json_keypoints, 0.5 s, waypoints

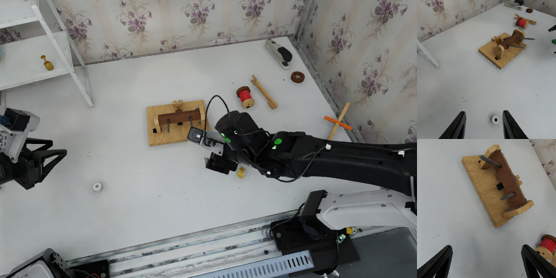R 244 -100 106, 65 36 -67, 74 -49 45, 83. L 245 260 206, 60 -60 -53, -71 -70 0, 43. Camera -115 -8 712, 52 -12 -84, -21 -98 0
{"right": {"points": [166.7, -143.1, 187.0, 206.1, -75.1, 82.7, 282.6, -125.7, 129.5]}, "left": {"points": [173.9, 331.9, 269.3, 223.0, 237.3, 205.7, 268.0, 281.9, 205.7]}}

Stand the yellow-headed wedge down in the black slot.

{"right": {"points": [174.3, -168.8, 209.2, 156.6, -148.4, 81.3, 251.9, -124.1, 114.0]}, "left": {"points": [173.9, 331.8, 269.5, 223.0, 237.3, 205.7, 268.0, 281.9, 205.6]}}
